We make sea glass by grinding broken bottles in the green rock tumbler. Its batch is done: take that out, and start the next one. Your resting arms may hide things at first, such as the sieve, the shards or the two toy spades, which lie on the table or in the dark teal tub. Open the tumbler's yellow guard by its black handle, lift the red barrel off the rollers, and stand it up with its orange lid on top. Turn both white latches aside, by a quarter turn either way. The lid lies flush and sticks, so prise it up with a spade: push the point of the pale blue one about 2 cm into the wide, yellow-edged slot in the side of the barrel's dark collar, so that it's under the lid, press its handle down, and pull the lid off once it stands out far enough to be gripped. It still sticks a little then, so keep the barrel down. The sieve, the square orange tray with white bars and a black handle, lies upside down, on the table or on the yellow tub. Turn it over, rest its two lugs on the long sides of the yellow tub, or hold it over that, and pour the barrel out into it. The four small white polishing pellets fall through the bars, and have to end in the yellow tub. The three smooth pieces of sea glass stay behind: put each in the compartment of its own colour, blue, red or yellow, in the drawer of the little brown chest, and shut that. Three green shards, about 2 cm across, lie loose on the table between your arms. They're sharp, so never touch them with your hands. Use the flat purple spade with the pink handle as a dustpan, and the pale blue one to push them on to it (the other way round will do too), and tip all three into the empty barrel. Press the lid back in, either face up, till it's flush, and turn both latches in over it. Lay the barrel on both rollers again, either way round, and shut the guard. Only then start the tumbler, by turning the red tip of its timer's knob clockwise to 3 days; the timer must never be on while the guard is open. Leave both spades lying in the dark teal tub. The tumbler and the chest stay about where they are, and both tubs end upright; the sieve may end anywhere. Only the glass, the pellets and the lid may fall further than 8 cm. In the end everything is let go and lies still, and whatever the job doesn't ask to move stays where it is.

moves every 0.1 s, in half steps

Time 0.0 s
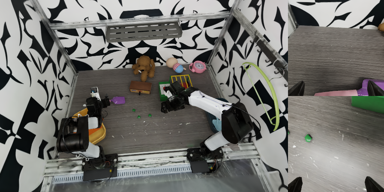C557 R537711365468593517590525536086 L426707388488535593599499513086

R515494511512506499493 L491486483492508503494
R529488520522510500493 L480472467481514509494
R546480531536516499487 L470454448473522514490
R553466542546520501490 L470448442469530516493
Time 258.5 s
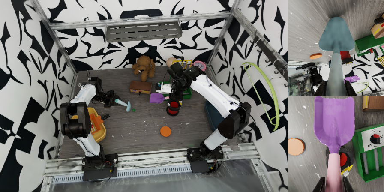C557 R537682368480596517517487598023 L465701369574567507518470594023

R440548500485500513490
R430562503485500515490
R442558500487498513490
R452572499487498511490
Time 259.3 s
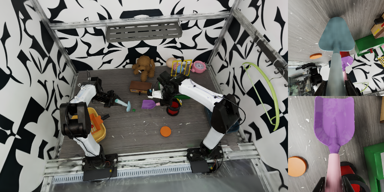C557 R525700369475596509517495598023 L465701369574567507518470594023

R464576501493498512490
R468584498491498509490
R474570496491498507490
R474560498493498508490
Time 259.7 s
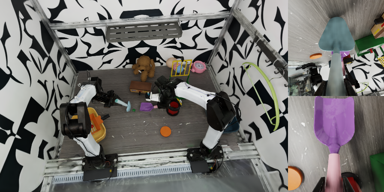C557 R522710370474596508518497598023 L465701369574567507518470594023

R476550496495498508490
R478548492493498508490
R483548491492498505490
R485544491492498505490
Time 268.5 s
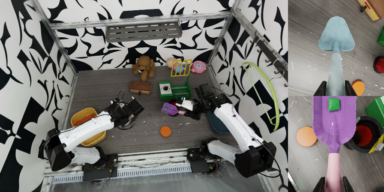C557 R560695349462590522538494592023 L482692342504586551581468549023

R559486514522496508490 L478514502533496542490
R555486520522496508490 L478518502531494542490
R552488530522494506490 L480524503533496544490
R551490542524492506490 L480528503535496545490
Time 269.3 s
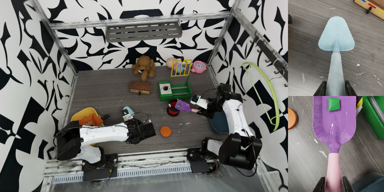C557 R581700356461589525545494589023 L482707335481572567592489538023

R522478556526494502490 L493554508538502531490
R507468545528492500490 L499552510538502525490
R499462536526492500490 L501560508536504525490
R500462534524496502490 L501544510533504520490
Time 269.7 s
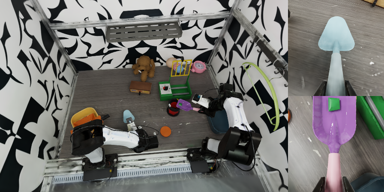C557 R583702358461588526543492590023 L482719333474563573594498535023

R500464534524496502490 L501540514529502516490
R500464534524498502490 L501540514529502512490
R500468528520498501490 L499542514525504514490
R499476518514500501490 L495538514521504512490
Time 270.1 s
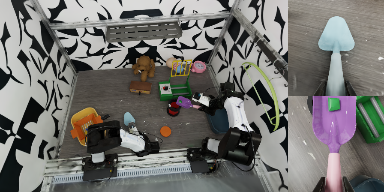C557 R583698361460586532542486590023 L482729333471558576594500535023

R499484510508500499490 L497522516520504507490
R500494504 L497516516520504507490
L493512512515504509490
L491508507511502509490
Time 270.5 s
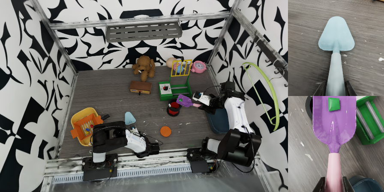C557 R583697362460585535542483589023 L483731334472554579594498534023

L492506505507502509490
L492506503505502508490
L490506503505502508528
L490506503505502510528
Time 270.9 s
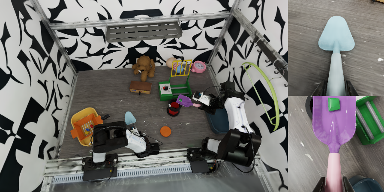C557 R583697362460585535542483589023 L483732334473553580594497534038

L490504503505502510523
L492498503505502508500
L496492504506502504500
L496490504506502502500
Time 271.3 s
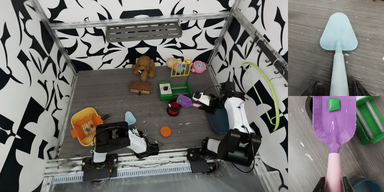C557 R583697362460585535542484589023 L482733334471552580594499534049

L513470489497502512500
L530452474488500521500
L534442502481506519494
L516446533475508516494
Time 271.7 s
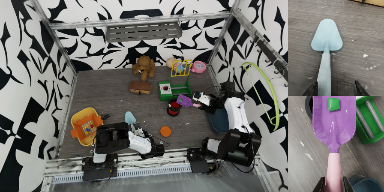C557 R583697362460585535543484589023 L489726334472552580595503531046

L488456549471508518500
L495466564471514510494
L511482571472522504494
L518490581472526498500
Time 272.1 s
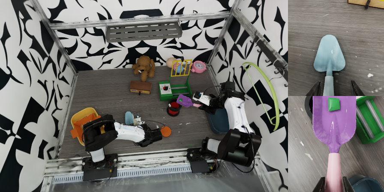C557 R583697362461585535543484589023 L485721345469559575595513529039

L522494556478522494500
L530496558480526493495
L533496567479526488495
L530494586477526486500
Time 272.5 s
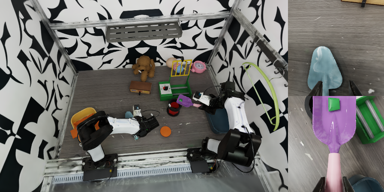C557 R583697362461585535543484589023 L484722355473567569596517521034

L531488566485522485500
L545482569487526481494
L550480580487528479494
L545478599485526479500
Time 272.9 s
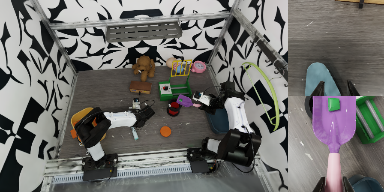C557 R583697362461585535543484589023 L483722365479573564598516514029

L543482579489522481500
L545490573487526483500
L541492577485528483500
L539490597483528481500
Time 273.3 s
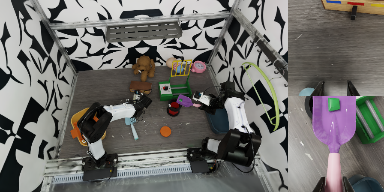C557 R583697362461585535543484589023 L485722376486579559599514506029

L533486576489522483500
L537488571489524483500
L535490569487526485500
L535490579487526485500
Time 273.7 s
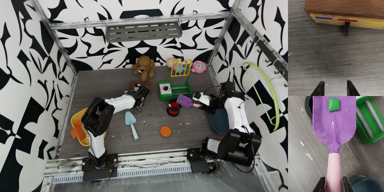C557 R583697362461585535543484589023 L487722387492584554599510499029

L525488574489522485500
L524488558491520485500
L527488548491520485500
L527486544493518487500
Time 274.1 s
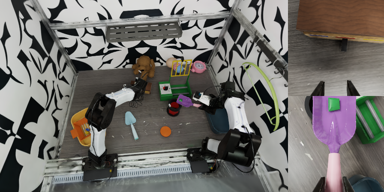C557 R583697362461585535543484589023 L487722395497587549599508493029

L525484540497516488500
L522484536499514488500
L520486533499512488500
L520486535499510488500
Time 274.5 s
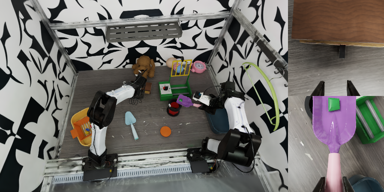C557 R583697362461585535543484589023 L487722398499589546599507489029

L519484537501510488500
L520484535501510486500
L520482529503510488500
L518484525503508488500
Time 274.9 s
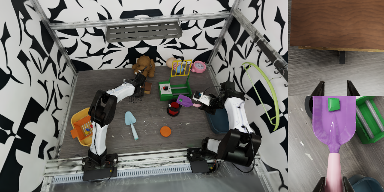C557 R583697362461585535543484589023 L487722400500590544599506487029

L519484521505508488500
L521484522505506488500
L518482523505506488500
L518482523505506488500
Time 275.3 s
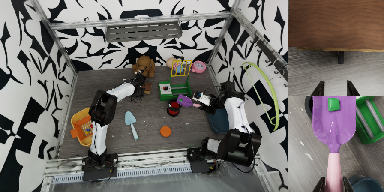C557 R583697362461585535543484589023 L488722401502590543599504486029

L517484519505504490500
L511490513505504492500
L509494509504502494500
L506496506
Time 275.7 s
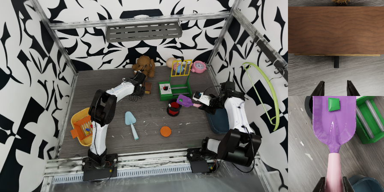C557 R583697362461585535543484589023 L490720403506589544599501484029

L502498506
hold
hold
hold
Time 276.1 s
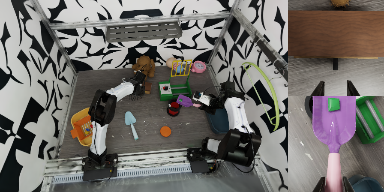C557 R583697362461585535543484589023 L490720403507589546599500484029

hold
L498502498
L498502498
L498502498
L498502498
L498502498
R498498498503500490490 L498522506
R494494496505500480490 L497542516
R492492495508500472490 L498554522
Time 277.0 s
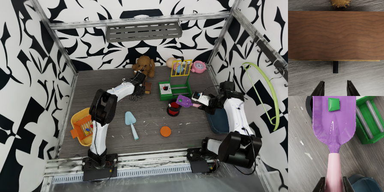C557 R582696362464586536540480589023 L490723405507589545599500485029

R496494494508502467490 L498556524
R504500496507506464490 L504546524
R506502496505508462490 L508534529
R508500501503510462490 L510516525
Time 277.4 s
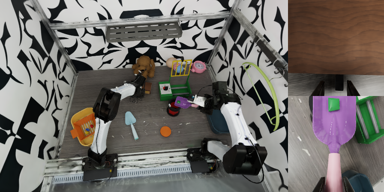C557 R579694360477589539533470589023 L489733406505590543599502485029

R510496505503512460490 L508500523506502496500
R511490509503512464490 L509488519506502496500
R511482511502512468490 L509484517506502496500
R511476515500512472490 L509486513
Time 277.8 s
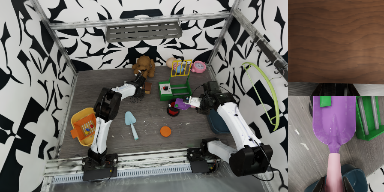C557 R577694360491592538528465590023 L489734408505590544599502485029

R507476515498510472490 L507486513
R505476512496510474490 L507488511
R503476510494510473490 L504494506
R505476510494510473490
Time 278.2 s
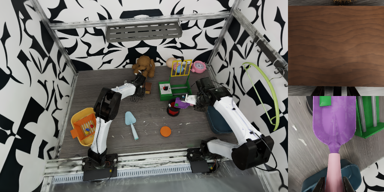C557 R575691362502594535525466591023 L490732409507589546599501485029

R503478510494508473490
R503478508494508473490
R504478506492508473490
R504478506494508473490
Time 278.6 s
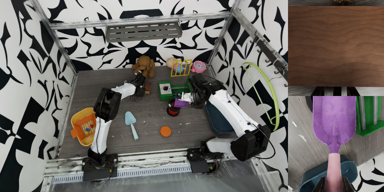C557 R573688363511594531522467592023 L490732409507589546599500484029

R506478506494506475490
R508482503496506478490
R508482505496506478490
R506484502496504478490
